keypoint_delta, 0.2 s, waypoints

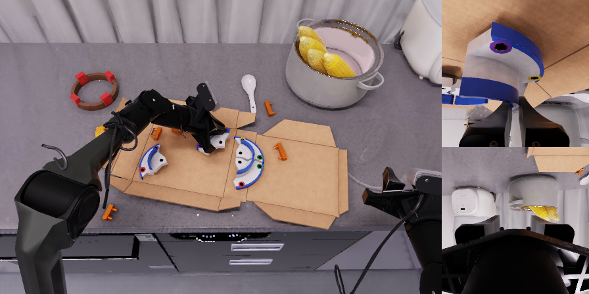R 337 510 246, 17 40 90, -98 0 18, 44. L 0 648 451, 70 67 24, -33 0 94, 7. Camera 711, 0 85 52, 100 0 0

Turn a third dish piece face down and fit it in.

R500500500496500501504500499 L504504496504499490498499503
